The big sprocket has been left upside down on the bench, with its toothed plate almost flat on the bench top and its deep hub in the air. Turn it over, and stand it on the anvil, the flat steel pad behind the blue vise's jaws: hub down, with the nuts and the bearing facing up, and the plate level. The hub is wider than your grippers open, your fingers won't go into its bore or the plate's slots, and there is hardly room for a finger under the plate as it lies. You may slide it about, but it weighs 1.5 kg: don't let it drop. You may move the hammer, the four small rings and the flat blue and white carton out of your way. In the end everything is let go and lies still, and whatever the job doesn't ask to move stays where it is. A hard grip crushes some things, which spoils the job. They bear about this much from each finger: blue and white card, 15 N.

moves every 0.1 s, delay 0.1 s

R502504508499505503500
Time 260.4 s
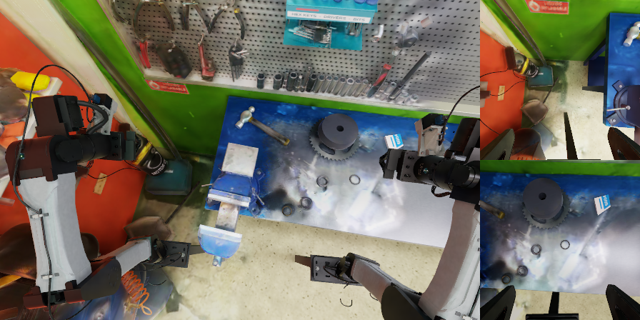C570 R594646301504589546599502488092 L416644319504587549600501492092

R504509517497510506500
R509519536494521513500
R512524552493530518500
R513529563492539522500
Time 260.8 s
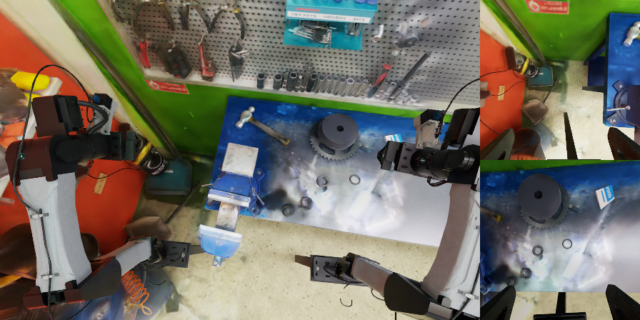C570 R596651308502592538597508476092 L416644319504587549600501492092

R512532567491544524500
R511535568491547526500
R509538567491548527500
R507542561490549528500
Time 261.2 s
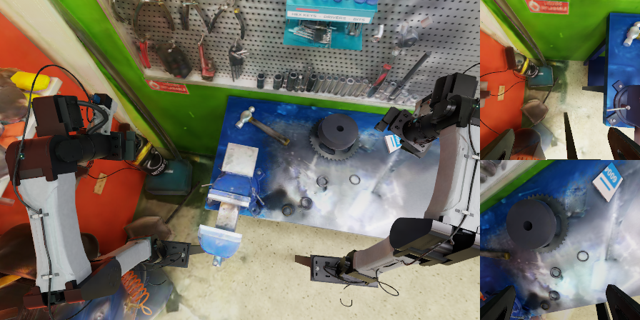C570 R602665329494596526575522438092 L416644319504587549600501492092

R507545558490549527500
R505544548491546525500
R505543539492542523500
R504531526494534518500
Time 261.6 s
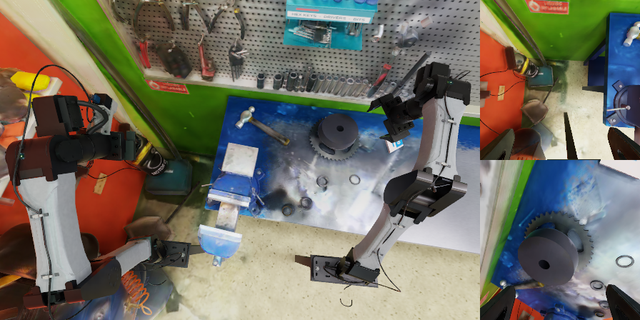C570 R603683347480596518535525409092 L416644319504587549600501492092

R504520520497526514500
R502506513500517508500
R503499510502510505500
R503497507502506503500
